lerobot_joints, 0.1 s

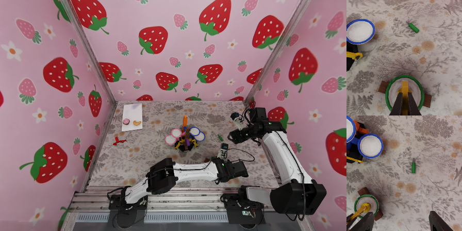R joints -2 73 72 -65 -13 -26, 289 -280 205, 40 21 -89, 44 -90 -2, 71. L joints -81 130 111 -48 -40 -56, 190 -190 114, 69 -20 -70, -28 -96 0, 8. Camera -118 62 886, 63 0 -78, -1 -100 -1
{"right_j1.pos": -1.9, "right_j2.pos": 73.3, "right_j3.pos": 71.8, "right_j4.pos": -64.7, "right_j5.pos": -13.3, "right_j6.pos": -25.7, "right_grip.pos": 75, "left_j1.pos": -80.6, "left_j2.pos": 129.8, "left_j3.pos": 111.3, "left_j4.pos": -48.0, "left_j5.pos": -40.2, "left_j6.pos": -56.0, "left_grip.pos": 8}

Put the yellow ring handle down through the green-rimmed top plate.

{"right_j1.pos": -1.9, "right_j2.pos": 73.3, "right_j3.pos": 71.8, "right_j4.pos": -64.7, "right_j5.pos": -13.3, "right_j6.pos": -25.7, "right_grip.pos": 75, "left_j1.pos": -80.6, "left_j2.pos": 129.8, "left_j3.pos": 111.3, "left_j4.pos": -47.9, "left_j5.pos": -40.2, "left_j6.pos": -56.0, "left_grip.pos": 31}
